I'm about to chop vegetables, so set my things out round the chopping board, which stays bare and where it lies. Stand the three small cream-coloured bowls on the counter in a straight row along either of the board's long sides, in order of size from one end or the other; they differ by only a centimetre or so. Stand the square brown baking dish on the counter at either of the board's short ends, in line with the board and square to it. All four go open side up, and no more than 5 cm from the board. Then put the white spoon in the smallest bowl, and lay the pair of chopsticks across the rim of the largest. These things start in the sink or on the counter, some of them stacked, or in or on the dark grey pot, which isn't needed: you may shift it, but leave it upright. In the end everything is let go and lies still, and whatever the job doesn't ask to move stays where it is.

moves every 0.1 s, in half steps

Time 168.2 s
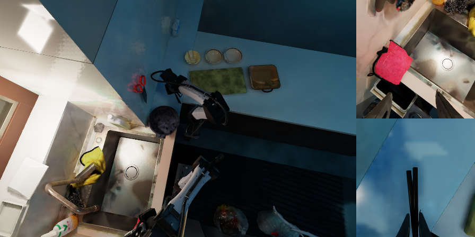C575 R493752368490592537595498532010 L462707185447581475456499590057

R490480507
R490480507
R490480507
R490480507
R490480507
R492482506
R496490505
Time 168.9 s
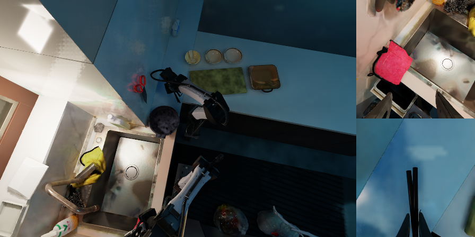C575 R492750368488592537595500532010 L462707185447581475456499590057

R498496501
R499498503
hold
hold
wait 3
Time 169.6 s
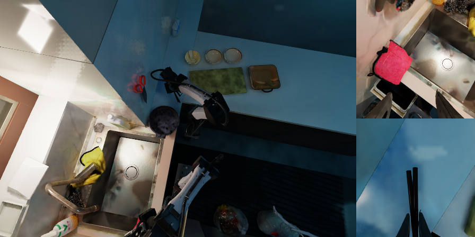C575 R491749369487592537594500533010 L462707185447581475456499590057

hold
hold
hold
hold
R507490522499508498491
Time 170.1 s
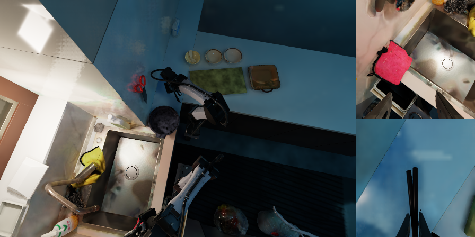C575 R491749369487592537594500533010 L462707185447581475456499590057

R515478543499514498491
R521470563501520497491
R526470567498522497491
R524478556498518497491
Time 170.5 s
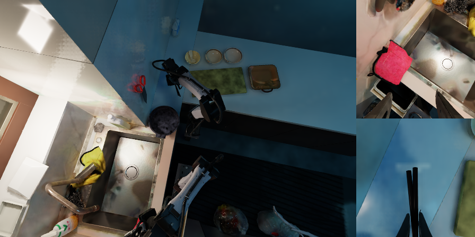C575 R494744378491592539598500522010 L462707185447581475456499590057

R526480557498518497491
R532480558498518497491
R530482555498516497491
R533482555497516499491
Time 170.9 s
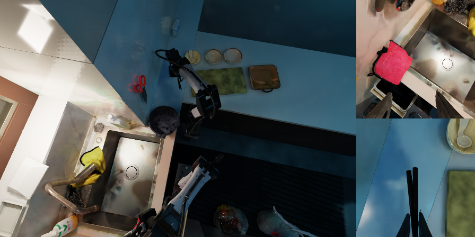C575 R500738390497592539600499509010 L462707185447581475456499590057

R536482557496516498491
R534486554497516499491
R536488553497514499491
R543488553496516498491
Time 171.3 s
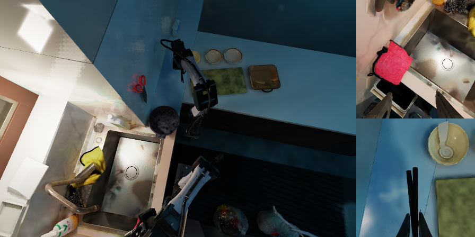C575 R507734400501592539600499499010 L462707185447581475456499590057

R541490550496514498491
R544492550496514498491
R548494552497516499491
R545496549497514499491
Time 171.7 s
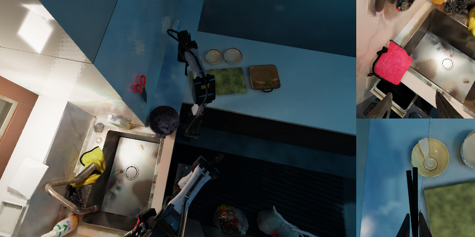C575 R515731409505592539599499488010 L462707185447581475456499590057

R549496547497514499491
R553496549494514499491
R549498544496512501491
R552502545496512501491
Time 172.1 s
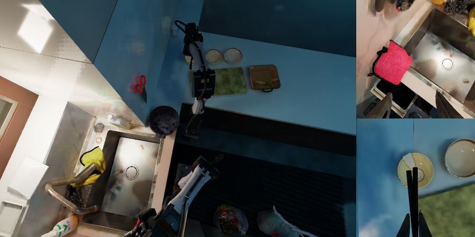C575 R524728417509592538598499479010 L462707185447581475456499590057

R556504544496514501491
R552504542497512499491
R557508538497512499491
R560506539496512501491
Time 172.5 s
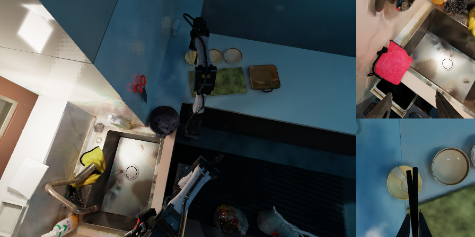C575 R534726424512592537596499471010 L462707185447581475456499590057

R555508535496510501491
R558512533496512501491
R561514533496512501491
R557514531496510501491
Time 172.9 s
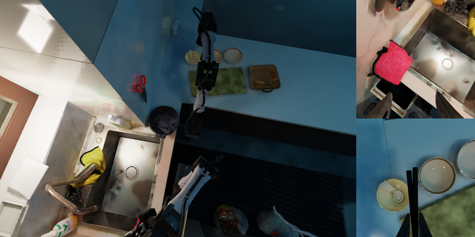C575 R545725430515592536593499463010 L462707185447581475456499590057

R561516529496510501491
R565518528496510501491
R558518526496510501491
R562522523496510501491
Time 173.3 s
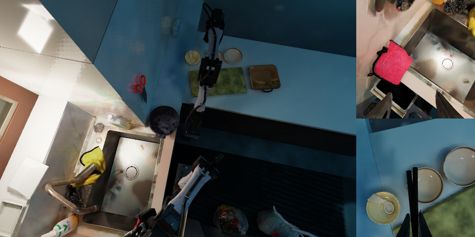C575 R555725434517592535591499458010 L462707185447581475456499590057

R567522524497510502491
R560522520497508502491
R564528517496510501491
R566530518496510501491
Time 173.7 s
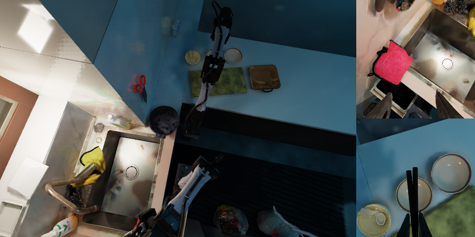C575 R568725438520592535587499451010 L462707185447581475456499590057

R556530518496508501491
R562534513495508503491
R567534513495508503491
R557532512497506502491
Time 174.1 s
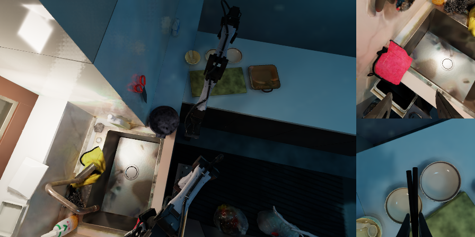C575 R577727440522592534584499446010 L462707185447581475456499590057

R560540510497508502491
R563542511497508502491
R550540510495506503491
R557548505495506503491
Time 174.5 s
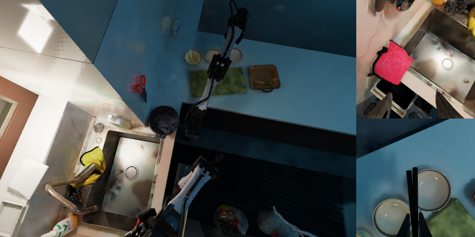C575 R590730441524591533581500441010 L462707185447581475456499590057

R562552509495506503491
R544546509
R544560509
R544570511495502503491
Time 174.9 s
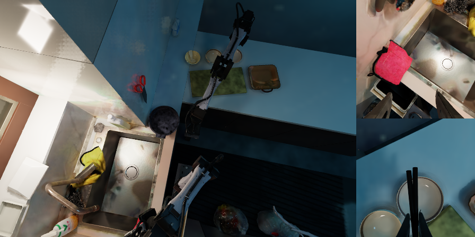C575 R599735442525591532579500439010 L462707185447581475456499590057

R532562512
R521568505496500505491
R508566504496500505491
R496564498494498506491
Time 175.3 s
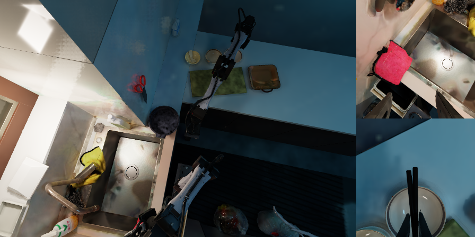C575 R604747444524592530578500438010 L462707185447581475456499590057

R492542496
R494526494
R494514494
R494502494
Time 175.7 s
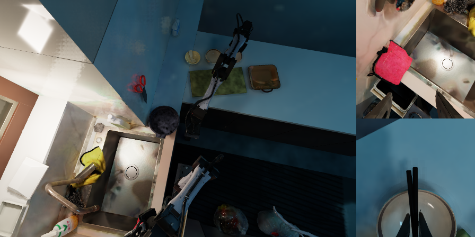C575 R603754444523593529579500438010 L462707185447581475456499590057

R494502494
R494502494
R494502494
R496496493
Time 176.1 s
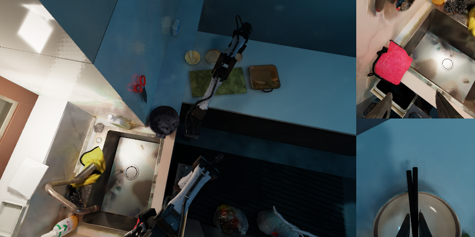C575 R603757444523593530579500438010 L462707185447581475456499590057

R494500494
R494504494
R493510493
R493514490
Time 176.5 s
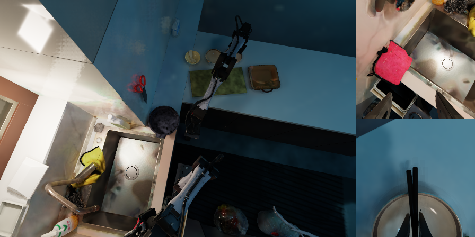C575 R604758445524592531579500438010 L462707185447581475456499590057

R492512488
R490510490
R489510488
R490510490
R489510488
R490510490
R489510488
R490510490
R489510488
R490508490
R490510490
R490508490
R490508490
R490510490
R490510490
R490510490
R490508490
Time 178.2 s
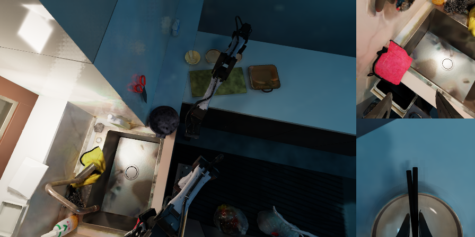C575 R604758445524592532579500438010 L462707185447581475456499590057

R490510490
R490508490
R490508490
R492508491
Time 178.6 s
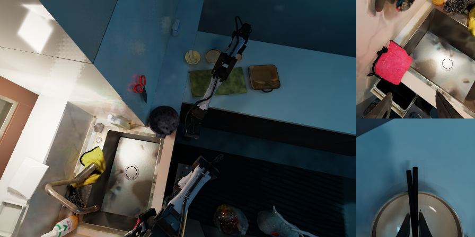C575 R604758444524592531579500438010 L462707185447581475456499590057

R492510491
R492508491
R492508491
R493508493
R493508493497500502521
R493508493497500502521
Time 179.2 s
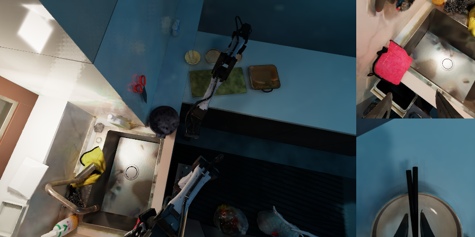C575 R604758444524592531579500438014 L462707185447581475456499590057

R493508493498500501516
R493508493
R493506493
R496496498
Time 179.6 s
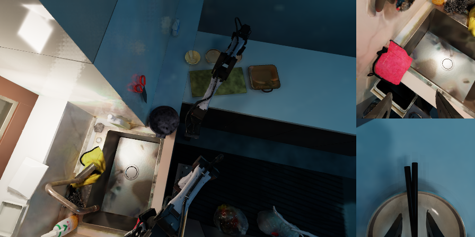C575 R603760443523593530579500438029 L462707185447581475456499590057

R497474499505500497500
R498450501508500494500
R498430501512500492500
R498414501515500490500
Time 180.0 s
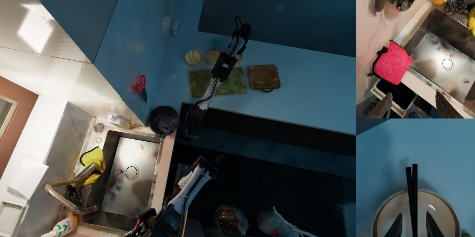C575 R603756443525591532579500438029 L462707185447581475456499590057

R497412499516500492500
R496418498514500493500
R489424488510500493509
R483426475507500496509
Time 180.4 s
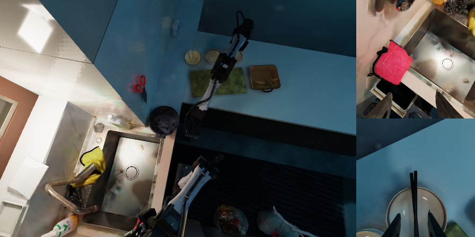C575 R603744443528588538579501438036 L462707185447581475456499590057

R475416459503500498518
R467406448502500499514
R469410451503500498515
R471420457503500498509
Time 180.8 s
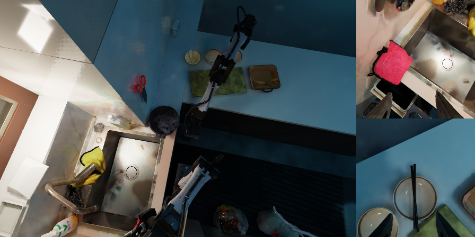C575 R599729436529587540579502439057 L462707185447581475456499590057

R480456470500500500505
R487486485
R493502493
R494504494
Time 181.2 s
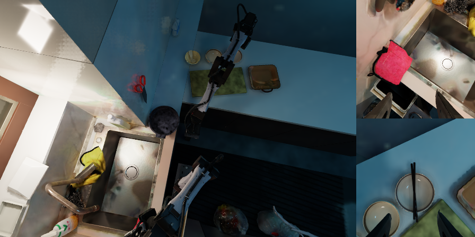C575 R598725434529587540579502439059 L462707185447581475456499590057

R494504494
R494502494
R494504494
R495504496
R495504496
R495502496
R495502496
R495502496
R495502496
R495502496
R495502496
R495502496
R495502496
R495502496
R496502498
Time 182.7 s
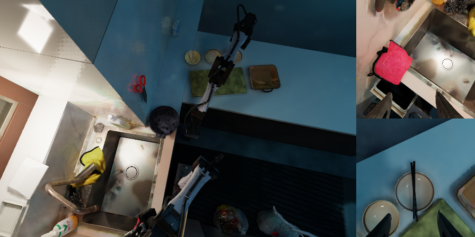C575 R597725433529587539579502439059 L462707185447581475456499590057

R496498498
R497496499
R499496498
R499496498
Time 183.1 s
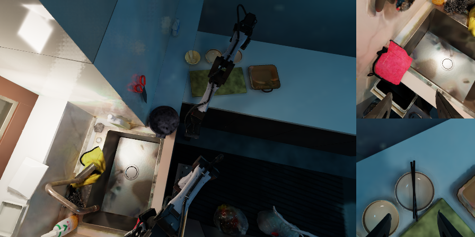C575 R597726433529587539579502439059 L462707185447581475456499590057

R499496498
R497496499
R497496499
R499496498
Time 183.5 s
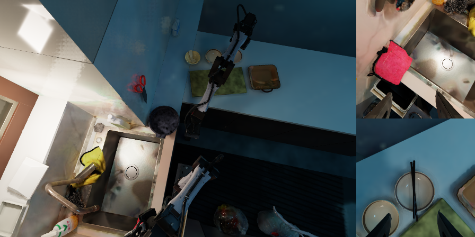C575 R597726433529588539579502439059 L462707185447581475456499590057

R499496498
R499496498
R497494499
R497494499
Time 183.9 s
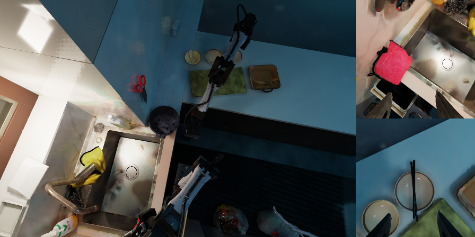C575 R597726433529588539579501439059 L462707185447581475456499590057

R499494498
R499494498
R499494498
R497494499
done
